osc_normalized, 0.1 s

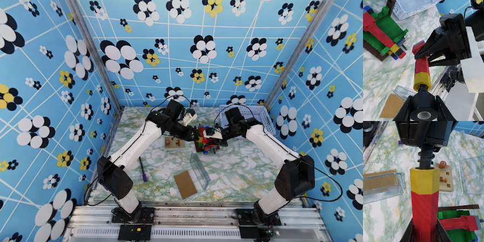R 308 -64 210, 3 75 -66, 97 13 19, 26. L 287 12 273, 6 -71 -70, -54 -61 58, 28. Camera -124 65 896, 64 1 -77, 1 -100 0

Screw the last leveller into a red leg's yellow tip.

[0.000, 0.000, 0.000, 0.000, 0.000, 0.000, 1.00, 0.002, -0.005, -0.004, 0.000, 0.000, 0.000, 1.00]
